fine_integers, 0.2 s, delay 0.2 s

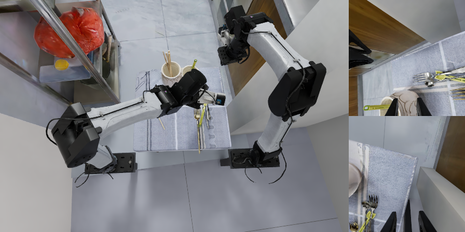R 401 -199 135, 14 3 -99, 26 -97 0, 28. L 255 -94 166, 43 -63 -64, -76 13 -63, 23. Camera -43 43 804, 30 -2 -96, -4 -100 1
40087,-19906,13549,-30914,-4047,-2256,2837,25464,-9415,16600,15966,-23565,13251,2346

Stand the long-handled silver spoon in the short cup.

40093,-19904,13551,-30897,-4046,-2251,2944,19070,-10569,11843,9871,-28934,6980,2424
